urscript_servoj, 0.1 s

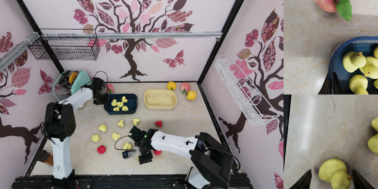R joints 55 92 51 -41 -9 -50, 141 -51 24, -5 20 -98, 96 27 0, 72. L joints -11 127 102 -44 3 -12, 501 205 51, 34 -10 -93, 2 -99 12, 6. Camera -64 -53 796, 65 -1 -76, -2 -100 0
servoj([0.9684, 1.6098, 0.8945, -0.7234, -0.1632, -0.8657]) # right
rq_move(60) # right
servoj([-0.1852, 2.2191, 1.7809, -0.7738, 0.0482, -0.2155]) # left
rq_move(239) # left

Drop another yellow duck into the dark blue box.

servoj([0.9696, 1.6285, 0.8936, -0.7035, -0.1589, -0.8573]) # right
rq_move(255) # left
